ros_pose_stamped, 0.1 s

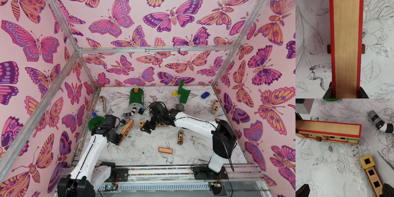R 272 95 149, 17 65 -74, 93 -36 -11, 93. L 196 272 96, 24 -10 -97, -51 -86 -4, 31. Camera -105 73 888, 62 0 -78, -2 -100 -1
right_pose: {position: {x: 0.2723, y: 0.0950, z: 0.1485}, orientation: {x: -0.781, y: -0.509, z: -0.266, w: 0.244}}
right_gripper: {position: 0.0934}
left_pose: {position: {x: 0.1964, y: 0.2715, z: 0.0959}, orientation: {x: 0.956, y: -0.264, z: 0.128, w: 0.016}}
left_gripper: {position: 0.0309}

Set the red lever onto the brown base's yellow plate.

right_pose: {position: {x: 0.2834, y: 0.0571, z: 0.1869}, orientation: {x: -0.815, y: -0.470, z: -0.258, w: 0.220}}
right_gripper: {position: 0.0941}
left_pose: {position: {x: 0.2114, y: 0.2583, z: 0.1124}, orientation: {x: 0.929, y: -0.331, z: 0.162, w: 0.025}}
left_gripper: {position: 0.0000}
